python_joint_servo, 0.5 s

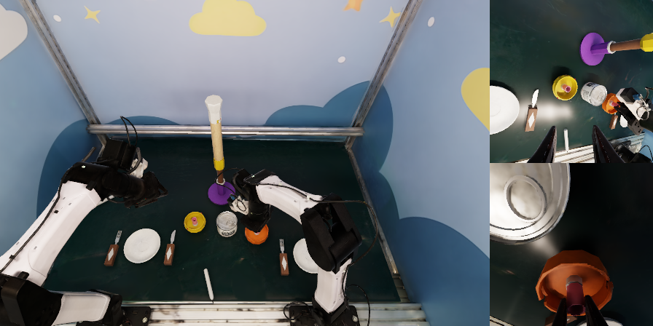R joints 36 107 78 -64 1 -17, 265 -115 70, -4 -4 -100, 79 -61 -1, 17. L joints -11 78 76 -62 18 -34, 293 185 227, 34 -39 -86, 21 -86 47, 38. Camera -125 -53 885, 64 -2 -77, -1 -100 2
right.servo_j([0.626, 1.860, 1.353, -1.112, 0.012, -0.295])
right.gripper.move(0.017)
left.servo_j([-0.198, 1.354, 1.324, -1.077, 0.319, -0.591])
left.gripper.move(0.038)

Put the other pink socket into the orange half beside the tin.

right.servo_j([0.562, 1.873, 1.434, -1.127, 0.015, -0.348])
right.gripper.move(0.012)
left.gripper.move(0.039)
